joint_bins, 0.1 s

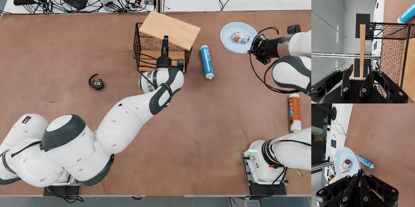R joints 19 -40 -7 -165 11 158 67, 432 -411 310, 49 25 -83, -74 -38 -55, 4. L joints 68 -54 -118 -107 92 144 -67, 536 -23 261, 99 -10 -2, -2 -2 -100, 55. Camera -89 22 1038, 35 1 -94, -1 -100 -1

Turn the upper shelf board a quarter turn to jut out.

128 128 128 128 128 128 128 0 133 126 121 139 107 114 147 159
